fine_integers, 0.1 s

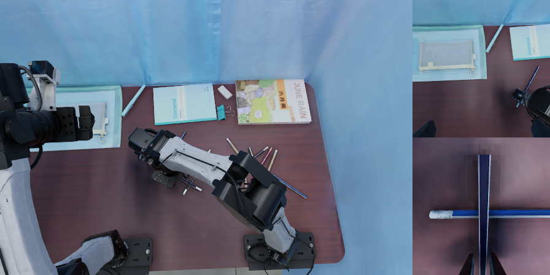R 217 69 21, -1 -2 -100, 85 -53 0, 18. L 273 268 313, 50 -1 -87, -1 -100 1, 95. Camera 15 -13 867, 35 -2 -93, -4 -100 1
21732,6923,2050,27364,15180,-332,1784,27339,26751,31345,30215,-29,8070,9460

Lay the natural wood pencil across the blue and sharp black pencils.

21938,5834,6245,27892,14453,-67,1820,27333,26749,31354,30215,-36,8074,9460
